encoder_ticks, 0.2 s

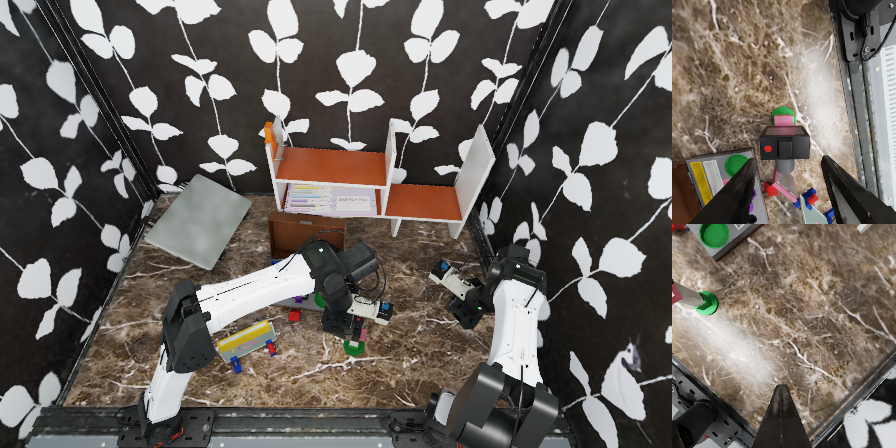R joints -27 72 62 -72 -24 -71, 228 -343 153, 29 30 -91, 71 -70 0, 0. L joints -61 121 113 -71 12 43, 194 -107 138, -10 -28 -95, -97 25 2, 68. Camera -131 -64 882, 65 -1 -76, 0 -100 2
1740,2871,2748,1232,1780,1242,0,1358,3422,3338,1238,2186,2536,68

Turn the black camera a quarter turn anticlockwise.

1740,2871,2748,1232,1780,1242,0,1354,3432,3316,1291,2196,2535,68
